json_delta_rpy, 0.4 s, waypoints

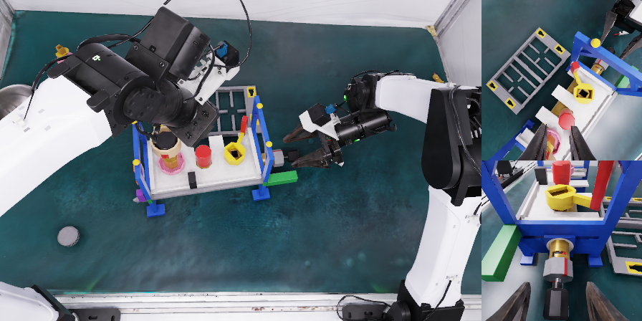R 335 -127 64, -21 90 -39, 98 20 -7, 58. L 317 55 217, 39 -34 -85, -71 -70 -5, 21. Camera -14 21 724, 44 -5 -90, -2 -100 5

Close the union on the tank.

{"right": {"position": {"x": 0.2, "y": 0.3, "z": -0.1}, "rotation": {"roll": -0.1, "pitch": 0.2, "yaw": -0.2}, "grip": 0.64}, "left": {"position": {"x": 20.0, "y": -42.1, "z": -22.8}, "rotation": {"roll": -6.9, "pitch": -4.8, "yaw": 10.1}}}
